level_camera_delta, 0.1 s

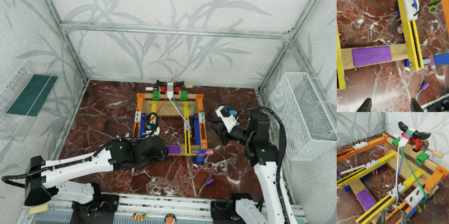R 178 670 410, -68 37 63, 68 0 73, 16. L -21 772 339, 46 75 48, 89 -42 -18, 43. Camera 967, 0 82 57, 100 0 0

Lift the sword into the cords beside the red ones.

R500500500500500500499 L468508492502498507501
